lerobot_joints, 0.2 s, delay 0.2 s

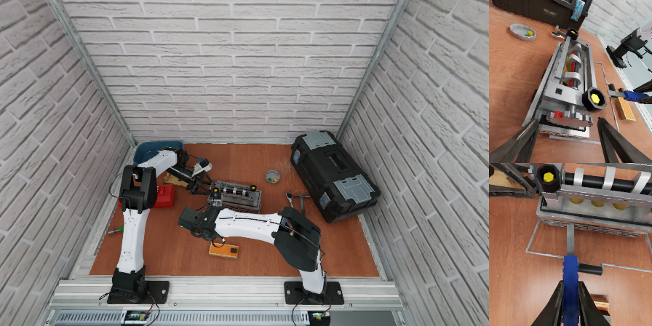R joints 69 110 82 -51 31 68, 225 39 102, 53 -2 -85, -4 -100 0, 19. L joints -9 140 111 -78 62 82, 393 91 83, -27 -85 -45, -92 9 39, 69. Camera -123 -59 886, 64 0 -77, 0 -100 1
{"right_j1.pos": 69.0, "right_j2.pos": 109.9, "right_j3.pos": 82.3, "right_j4.pos": -50.6, "right_j5.pos": 30.7, "right_j6.pos": 67.8, "right_grip.pos": 22, "left_j1.pos": -9.1, "left_j2.pos": 140.1, "left_j3.pos": 110.5, "left_j4.pos": -77.6, "left_j5.pos": 62.0, "left_j6.pos": 82.1, "left_grip.pos": 78}

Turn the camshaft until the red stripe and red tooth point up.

{"right_j1.pos": 69.0, "right_j2.pos": 109.9, "right_j3.pos": 82.3, "right_j4.pos": -50.6, "right_j5.pos": 30.7, "right_j6.pos": 67.8, "right_grip.pos": 0, "left_j1.pos": -9.5, "left_j2.pos": 138.6, "left_j3.pos": 109.5, "left_j4.pos": -76.0, "left_j5.pos": 62.5, "left_j6.pos": 81.2, "left_grip.pos": 79}
